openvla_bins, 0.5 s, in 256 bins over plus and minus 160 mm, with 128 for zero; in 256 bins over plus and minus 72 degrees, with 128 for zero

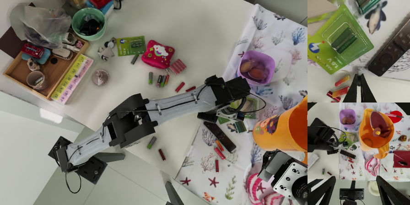R 294 141 432, 21 -16 96, 88 47 -12, 92. L 206 36 752, 16 26 95, -32 92 -20, 9. Camera 758, 0 -26 -97

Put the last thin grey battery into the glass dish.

128 128 128 128 128 128 255 73 111 92 128 123 118 0
